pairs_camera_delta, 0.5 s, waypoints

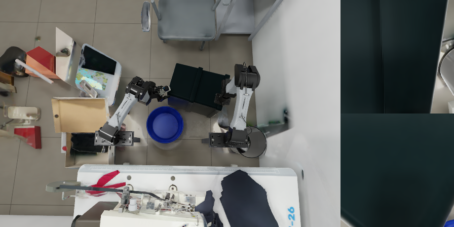R -19 -155 1364, 80 -15 58, 30 93 -19, 57. L 364 -82 1296, 9 18 98, 96 26 -13, 0. Camera 1705, 0 -16 -99

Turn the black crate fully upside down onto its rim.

R: position x=+1 y=-1 z=+7 rotation rx=+1.0 ry=-1.6 rz=-1.3 grip=-4 | L: position x=-1 y=+10 z=+11 rotation rx=-1.2 ry=-0.6 rz=-0.4
